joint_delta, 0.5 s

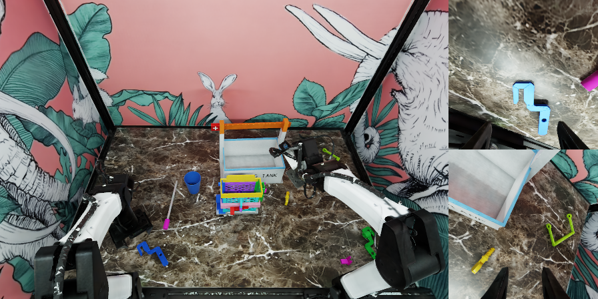R joints 19 87 63 -30 18 -21, 384 -228 160, 62 -12 -78, 40 -80 44, 35. L joints 7 74 45 -65 2 -29, 171 316 78, -8 -6 -100, 59 -81 0, 67. Camera -136 48 887, 64 -1 -76, 0 -100 1

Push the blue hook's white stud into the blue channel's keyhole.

R500500500500500500501 L500507499492508500501
